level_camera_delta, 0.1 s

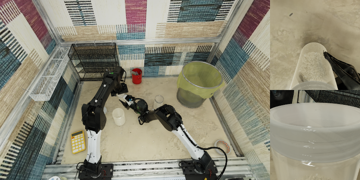R -115 826 580, -79 -9 61, 61 -24 76, 54. L -121 748 563, 7 97 25, 97 -13 21, 72. Camera 905, -2 78 62, 100 2 0

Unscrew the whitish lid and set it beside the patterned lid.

R500501500500501500459 L499505500500500500460
